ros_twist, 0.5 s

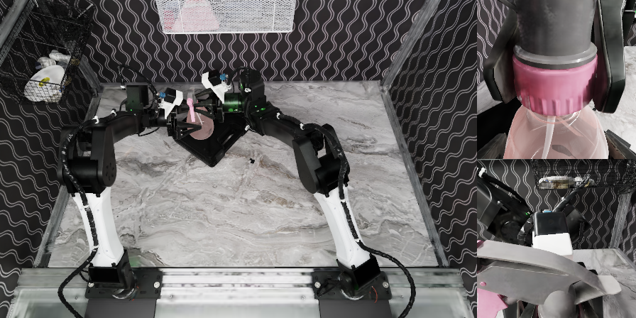R 471 126 207, 1 100 -1, 100 -1 -1, 31. L 472 130 139, 13 -98 -15, -99 -13 1, 78. Camera -102 -22 852, 51 2 -86, 0 -100 -2

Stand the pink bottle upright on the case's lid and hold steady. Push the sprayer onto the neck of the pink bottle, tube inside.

right_twist: {linear: {x: 0.005, y: -0.013, z: 0.031}, angular: {x: 0.11, y: -0.07, z: 0.02}}
right_gripper: {position: 0.019}
left_twist: {linear: {x: 0.000, y: 0.000, z: 0.000}, angular: {x: 0.00, y: 0.00, z: 0.00}}
left_gripper: {position: 0.066}
